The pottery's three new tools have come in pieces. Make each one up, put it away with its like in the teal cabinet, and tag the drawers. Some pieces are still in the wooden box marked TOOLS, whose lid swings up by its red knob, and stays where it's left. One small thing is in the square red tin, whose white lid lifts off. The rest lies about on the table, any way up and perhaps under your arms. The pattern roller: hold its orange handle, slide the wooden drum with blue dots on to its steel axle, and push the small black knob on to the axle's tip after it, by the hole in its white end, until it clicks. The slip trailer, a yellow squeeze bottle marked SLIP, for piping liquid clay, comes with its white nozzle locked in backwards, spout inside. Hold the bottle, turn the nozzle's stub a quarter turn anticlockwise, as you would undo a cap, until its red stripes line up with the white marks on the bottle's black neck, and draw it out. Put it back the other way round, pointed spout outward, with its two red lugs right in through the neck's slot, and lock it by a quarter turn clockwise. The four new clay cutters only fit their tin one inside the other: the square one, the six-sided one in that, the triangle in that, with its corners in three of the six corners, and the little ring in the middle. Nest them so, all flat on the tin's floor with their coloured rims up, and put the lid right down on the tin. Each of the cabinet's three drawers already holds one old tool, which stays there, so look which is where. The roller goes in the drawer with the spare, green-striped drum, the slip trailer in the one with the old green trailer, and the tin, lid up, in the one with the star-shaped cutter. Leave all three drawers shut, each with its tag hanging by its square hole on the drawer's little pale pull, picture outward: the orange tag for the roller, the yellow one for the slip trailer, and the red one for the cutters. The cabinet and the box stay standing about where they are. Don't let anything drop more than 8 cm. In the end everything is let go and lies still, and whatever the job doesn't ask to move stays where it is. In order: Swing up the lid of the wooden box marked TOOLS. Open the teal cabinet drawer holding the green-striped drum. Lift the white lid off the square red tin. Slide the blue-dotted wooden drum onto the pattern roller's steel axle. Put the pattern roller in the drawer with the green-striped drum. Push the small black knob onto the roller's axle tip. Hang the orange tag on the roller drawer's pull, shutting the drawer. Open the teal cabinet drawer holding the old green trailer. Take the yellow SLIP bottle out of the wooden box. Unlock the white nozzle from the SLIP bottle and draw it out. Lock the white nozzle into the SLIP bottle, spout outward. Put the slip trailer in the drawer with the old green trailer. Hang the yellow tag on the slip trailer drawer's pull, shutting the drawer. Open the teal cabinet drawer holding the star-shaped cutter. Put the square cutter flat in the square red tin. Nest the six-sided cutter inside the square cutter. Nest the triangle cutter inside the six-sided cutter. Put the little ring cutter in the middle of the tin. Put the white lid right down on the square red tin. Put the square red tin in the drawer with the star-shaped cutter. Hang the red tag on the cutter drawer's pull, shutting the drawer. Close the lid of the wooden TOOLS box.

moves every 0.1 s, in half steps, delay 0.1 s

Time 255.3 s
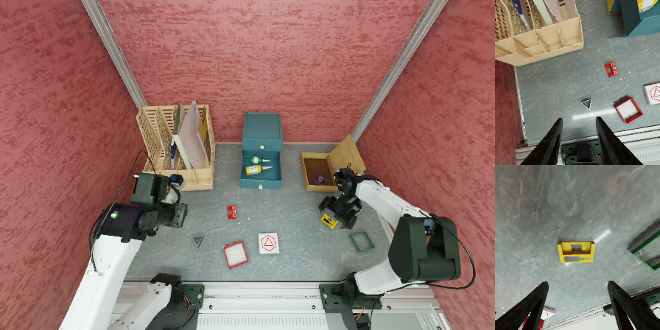C551 R591689327496600492574497432081 L446646318506588547599503483048

L473502469501486496500
L477502475503488497500
L478502479503488499500
L482502480504490499500
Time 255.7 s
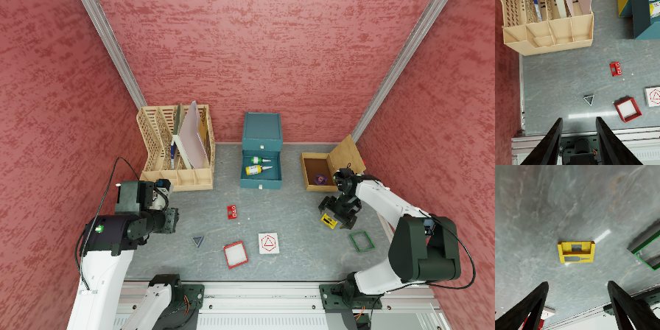C551 R591689327496600492574497432081 L441644314503588548600500493048

L485502484504494499500
L484500486504494499500
L484502486504494499500
L486500486504494499500
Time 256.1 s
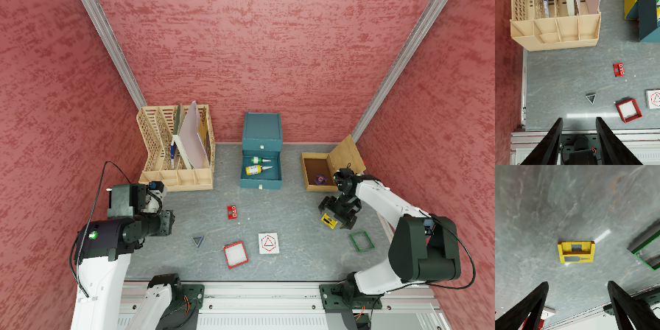C551 R591689327496600492574497432081 L439644312502587548600499498048

L491500488506496502500
L496502492
L498502495
L497502497
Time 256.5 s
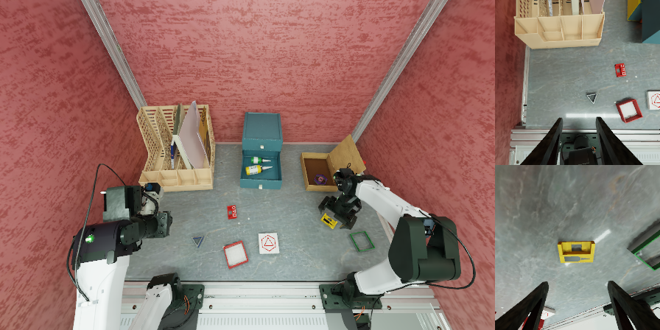C551 R591689327496600492574497432081 L437644311501587549600498501048

L497502497
L497502497
hold
hold
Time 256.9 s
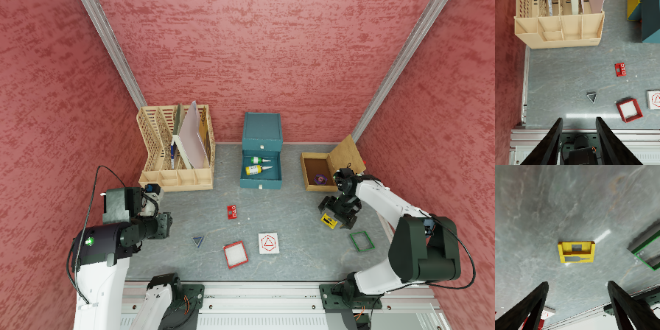C551 R591689327496600492574498432081 L437644310501587549600499500048

L497500503
L496498505
L496498505
L496498505
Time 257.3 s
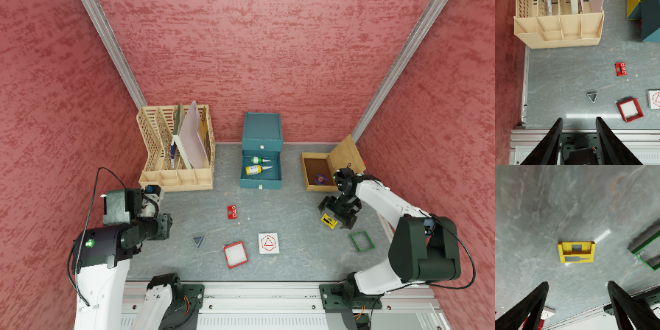C551 R591689327496600492574498432081 L437644310501587550600499500048

L497498503
hold
hold
hold
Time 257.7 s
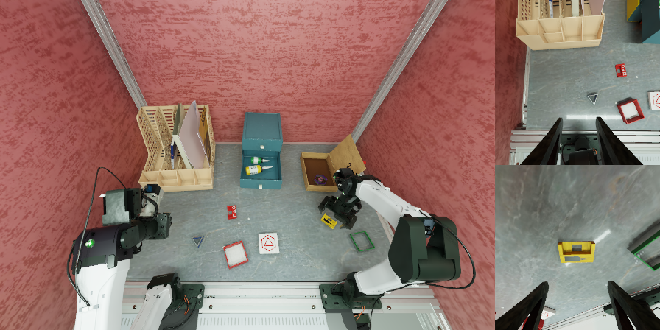C551 R591689327496600492574498432081 L437644310501586551600499500048

R504516512504500501500
R506532519506500500500
R506534517
R509544505
R510548495494500500500
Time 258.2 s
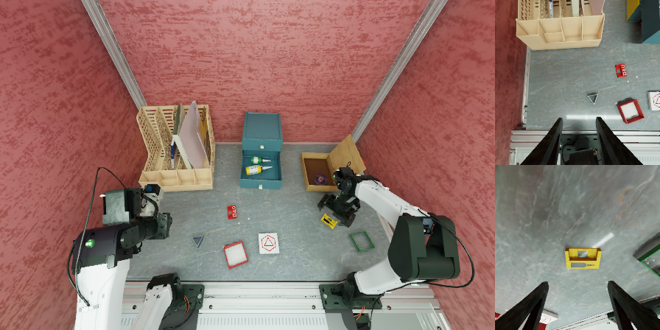C551 R591690331496600497574501432081 L437644310500586551600499500048

R510548491493500502500
R508542490493500502500
R509538488493500502500
R507536488492500499500
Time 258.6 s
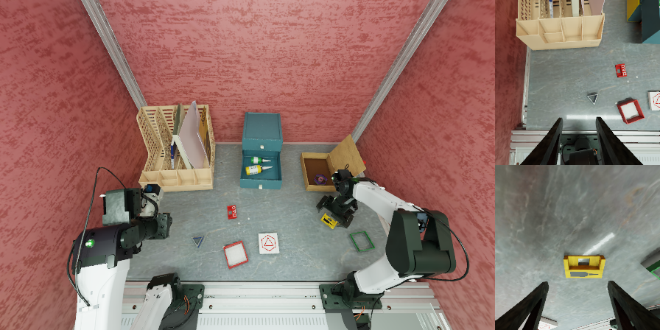C551 R591694331496600497573501432081 L437644310500586551600499500048

R507538486492498499500
R508538484491498501500
R508538484491500501500
R506530483491500501500
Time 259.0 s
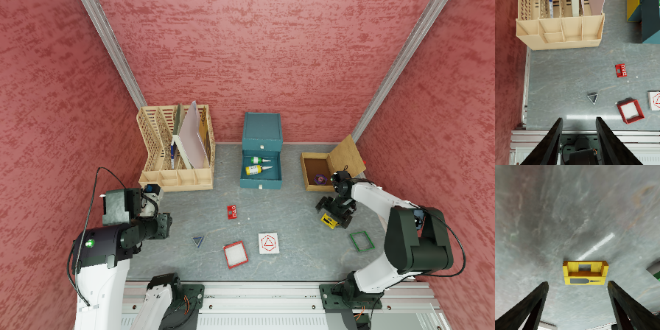C551 R591697332496600496573501432081 L437644310500586551600499500048

R506526483492498499500
R506520483492498499500
R507520481492498499500
R505520481491498501500
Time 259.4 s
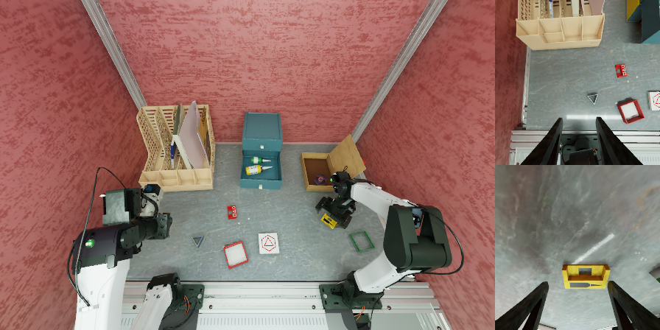C551 R591698332496600496573501432081 L437644310500586551600499500048

R505520481491498501500
R504516482493500502500
R503510491
R501504496
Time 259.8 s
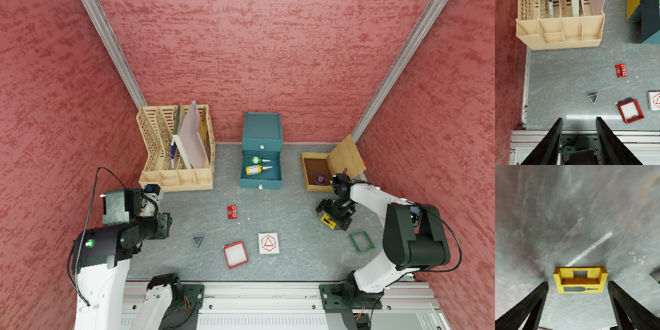C551 R592700330496600493573498432081 L437644310500586551600499500048

hold
hold
hold
hold
R501500498500500500460
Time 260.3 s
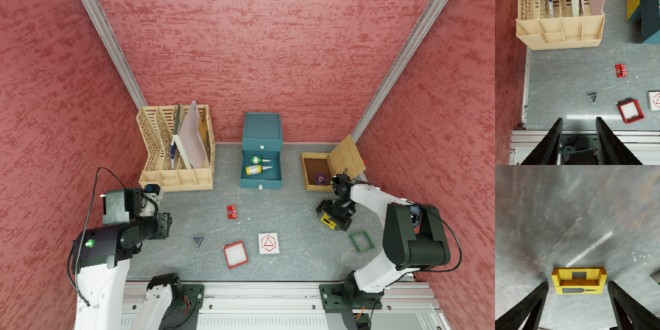C551 R592701329496600493573498432081 L437644310500586551600499500048

R500500500500500500460
R500500500500500500460
R500498500500500500460
R500498500500500500460
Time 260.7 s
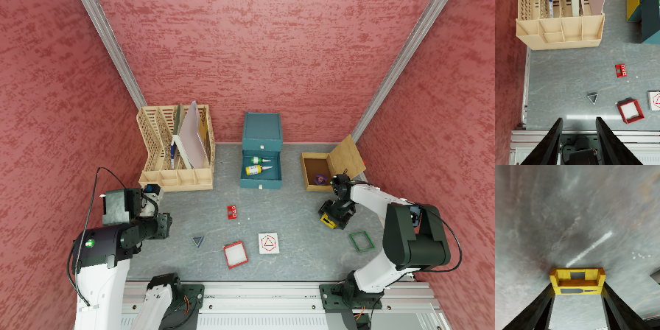C551 R592701329495600493573498432059 L437644310500586551600499500048

R500498500500500500460
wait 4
R501466496499498496490
R502434490498496493490
R489426507512488485490
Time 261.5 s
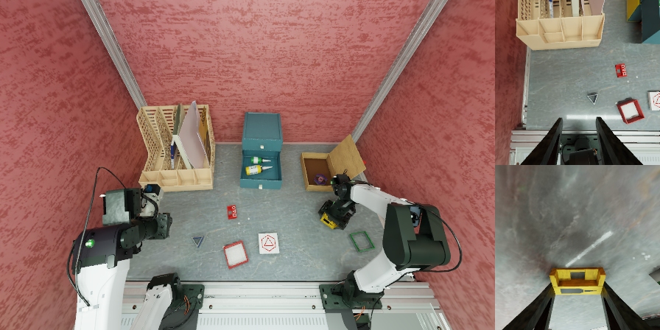C551 R592700329495600491573497432059 L437644310500586551600499500048

R481430523525480477490
R465450526534472472490
R461466526535472468490
R461474526540474468490
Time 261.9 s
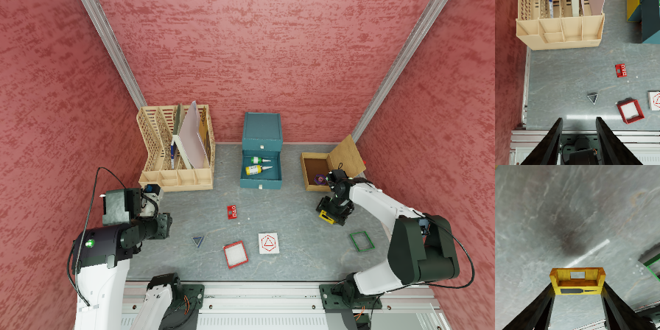C551 R587691330504600502581498442059 L437644310500586551600499500048

R462478529541476468490
R460474532547476470490
R457470537551478472490
R454468539553478472490
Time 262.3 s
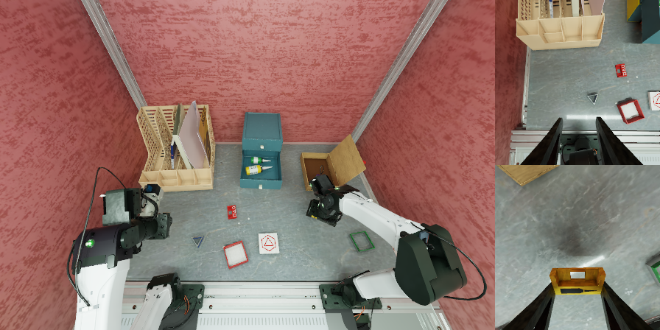C551 R579690331515597518591494458059 L437644310500586551600499500048

R451464542556480474490
R448462543558482476490
R446460542561484478490
R441454544564484483490
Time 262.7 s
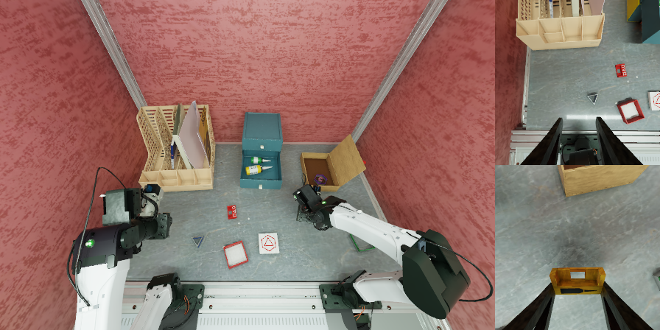C551 R570689333521589540596489473059 L437644310500586551600499500048

R440452542565486485490
R435446544567488491490
R431444543569488491490
R427444542569490493490
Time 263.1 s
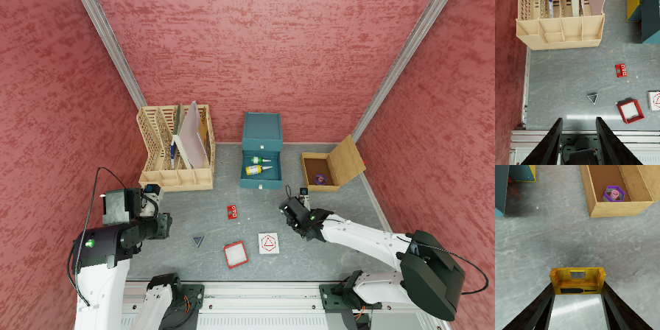C551 R559686336521575563598486484059 L437644310500586551600499500048

R424448538568490495490
R424448534567492497490
R423446529566494499490
R418444525568496501490
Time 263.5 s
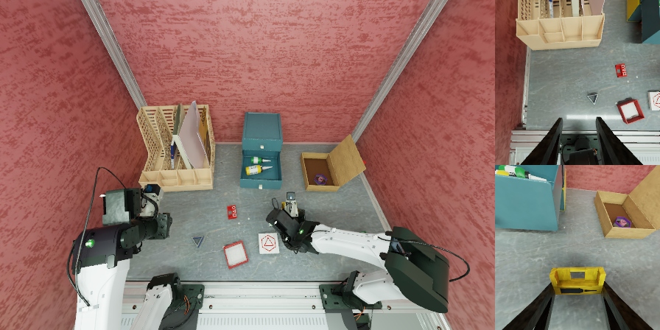C551 R547684339516555582598484491059 L437644310500586551600499500048

R417442523566496505490
R414442520565498513490
R412438519563500519490
R434440516550504520490
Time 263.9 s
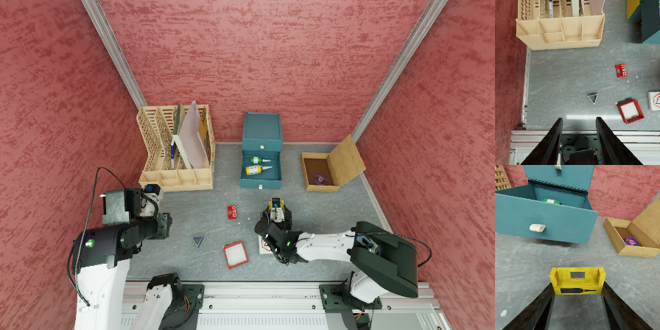C551 R534683342510533594598482496059 L437644310500586551600499500048

R440442518544506527490
R441442521537506533490
R437450520533504533490
R448458513528502529490
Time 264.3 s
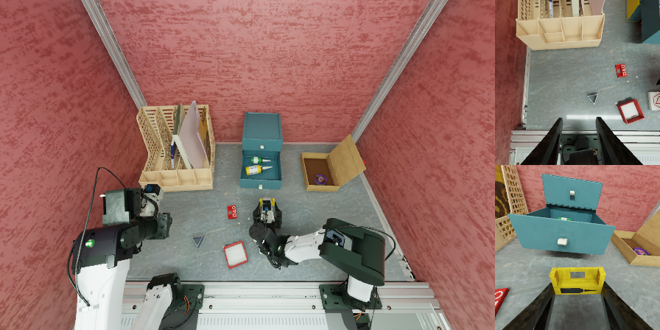C551 R524681345507518598599488495059 L437644310500586551600499500048

R467462515521504525490
R480468520516504521490
R488472521513504517490
R492478523510504514490
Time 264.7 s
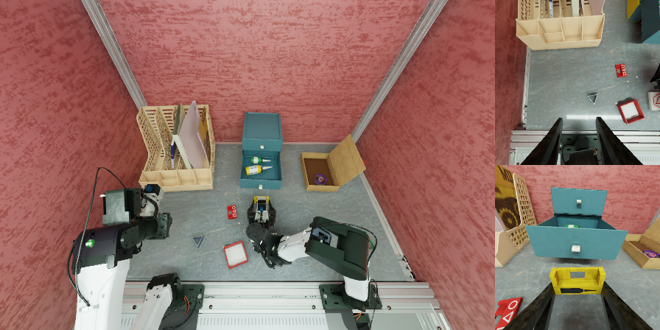C551 R519680347505512599600493495059 L437644310500586551600499500048

R494484521508504514490
R490486522508502514490
R488486521508500514490
R487486517507500511490
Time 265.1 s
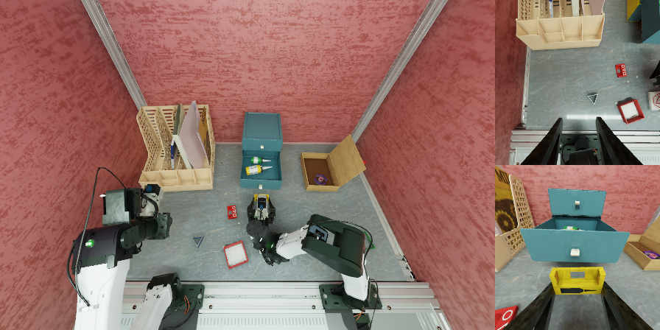C551 R519680349507511599600494494059 L437644310500586551600499500048

R490482511507500511490
R487480506506500513490
R488482504506500513490
R490482505506500513490
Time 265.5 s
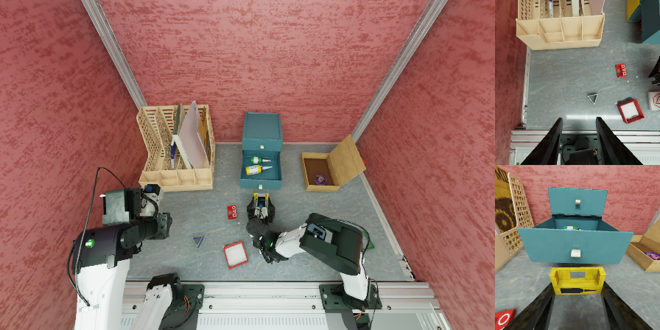C551 R519681351507511599600494494059 L437644310500586551600499500048

R490482505506500513490
R492486504507500511490
R495490502504500508490
R497496501
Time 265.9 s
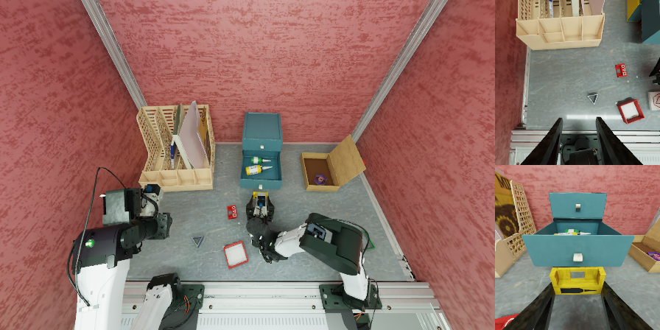C551 R518679351507509599600498493059 L437644310500586550600499500048

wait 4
R500500506
R502500513
R501500515
R504504518501500498490
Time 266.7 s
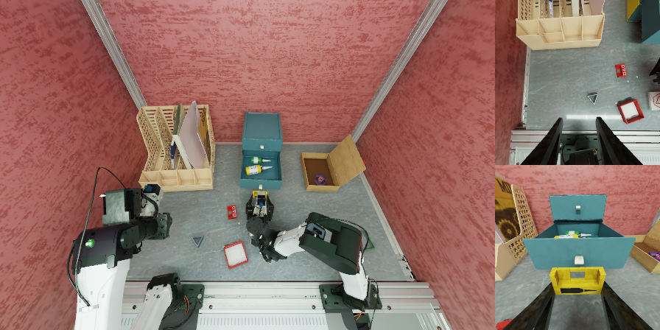C551 R518678352507508599600500493059 L437644310500586550600499500048

R503506516
R503508516501500496490
R502504511
R500502506
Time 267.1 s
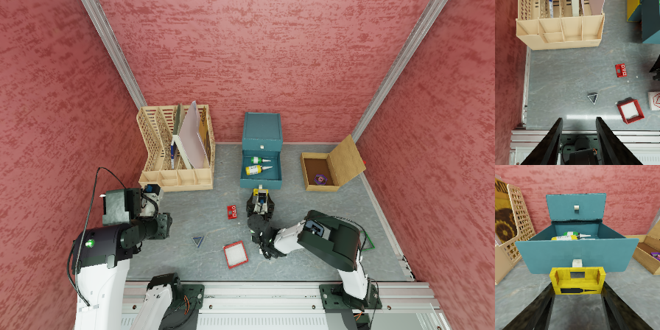C551 R518679355507508599600500493059 L437644310500586550600499500048

hold
hold
hold
hold
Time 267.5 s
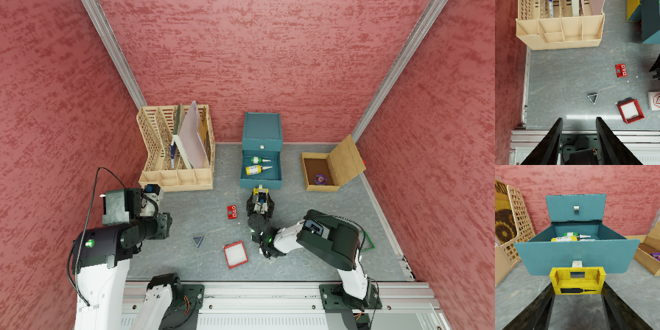C551 R518679355507507599600500493059 L437644310500586550600499500048

hold
hold
hold
hold
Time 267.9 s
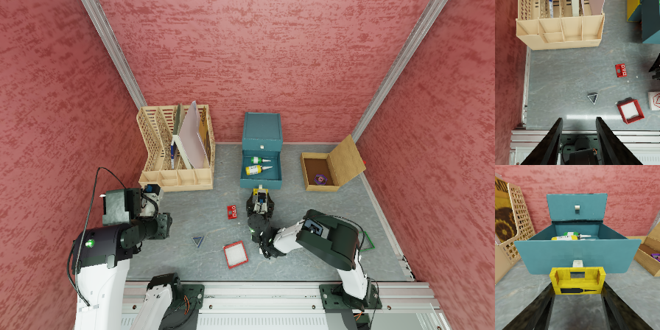C551 R518679355507508599600499493059 L437644310500586550600499500048

hold
R501500503
R500500506
R500500506
R500500506497500501490
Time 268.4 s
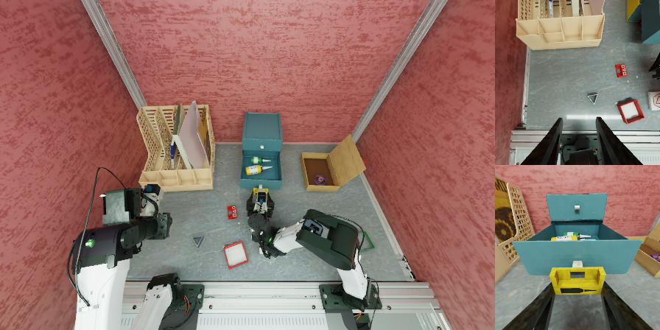C551 R518679356507508599600499493059 L437644310500586550600499500048

R502500507
R501500509
R502500511
R502500513
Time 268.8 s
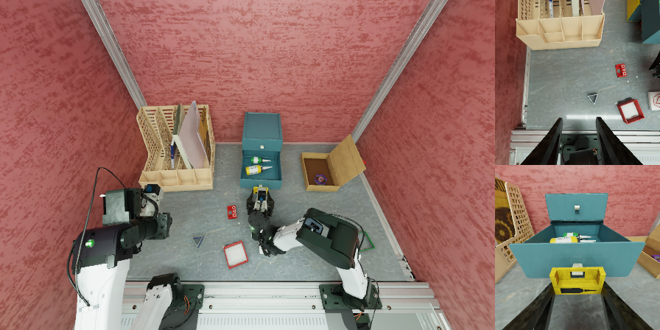C551 R519679357507508599600499493059 L437644310500586550600499500048

R499502508
R499504502
R498504499
R500504500
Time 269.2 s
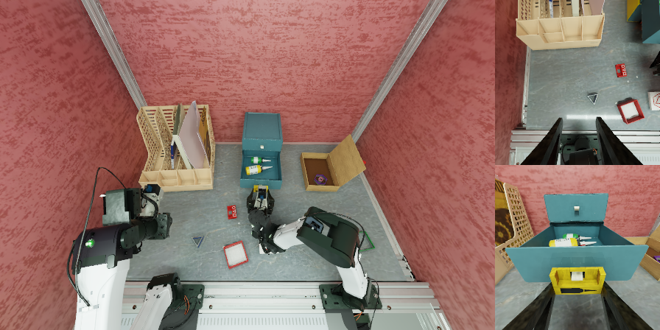C551 R519678359507508599600499493059 L437644310500586550600499500048

R500506500
R500506500
R501504498
hold
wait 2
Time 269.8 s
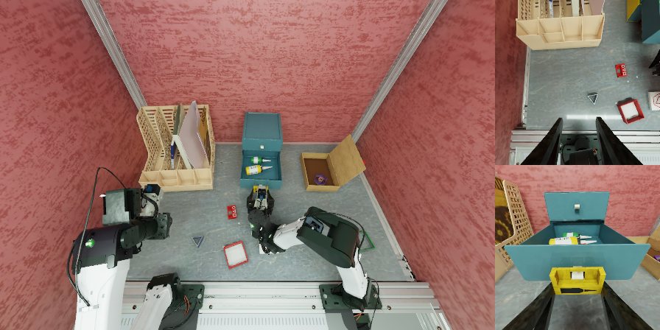C551 R519679359507509599600498493059 L437644310500586550600499500048

hold
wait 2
R498500510
R497500520500498500490
R496502528
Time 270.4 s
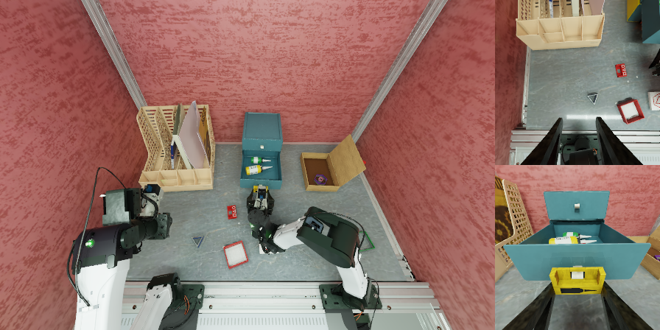C551 R519679359507509599600499493059 L437644310500586550600499500048

R497508533499496497490
R496510552498494495490
R495512571498492495490
R496510563498494493490
